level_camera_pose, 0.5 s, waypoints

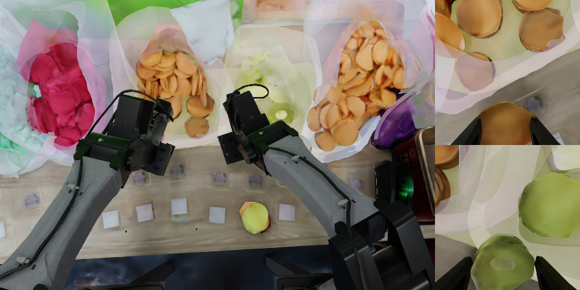R 54 731 210, -11 95 30, 95 1 32, 71. L -146 689 174, 11 96 26, 93 0 -38, 53. Camera 761, -1 96 27, 100 1 0
R514683303489595530595501532071 L464672294511596526593500462053

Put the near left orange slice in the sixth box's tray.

R514683302490595529595500532072 L472671275515596524584500446043
